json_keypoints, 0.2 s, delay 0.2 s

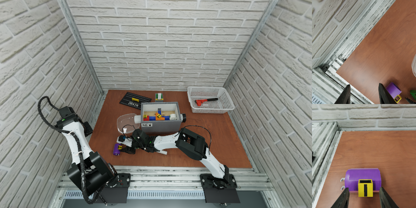R 180 280 61, 1 89 -45, 100 -1 -1, 46. L 200 476 190, 26 23 -94, 65 -76 0, 42. Camera -140 71 865, 65 -1 -76, 0 -100 2
{"right": {"points": [179.1, 172.3, 114.7, 147.0, 280.0, 61.3, 213.0, 279.2, 60.7]}, "left": {"points": [169.1, 448.7, 302.8, 220.5, 452.3, 190.1, 180.2, 499.7, 190.4]}}

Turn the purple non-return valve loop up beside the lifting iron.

{"right": {"points": [179.8, 181.8, 98.5, 149.1, 290.2, 46.1, 213.9, 289.0, 45.7]}, "left": {"points": [169.0, 448.8, 302.8, 220.5, 452.4, 190.1, 180.1, 499.9, 190.4]}}
